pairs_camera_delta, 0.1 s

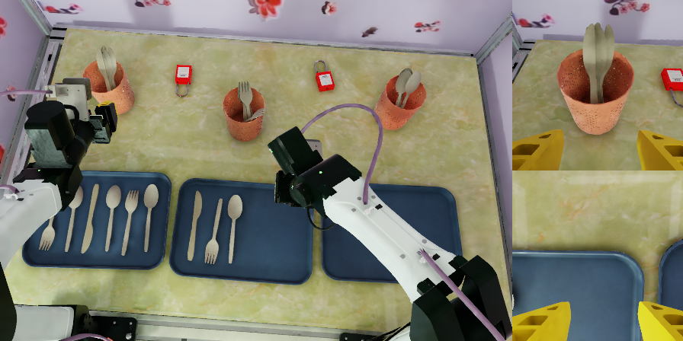R 87 42 823, -4 8 100, 100 6 3, 46. L -339 -135 827, 0 -67 74, 100 1 1, 49. Camera 879, 1 -34 -94

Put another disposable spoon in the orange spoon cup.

R: position x=-30 y=+28 z=+5 rotation rx=-10.8 ry=+3.7 rz=+0.8 grip=+1 | L: position x=+12 y=+41 z=-6 rotation rx=-6.4 ry=+0.7 rz=+5.0 grip=+1
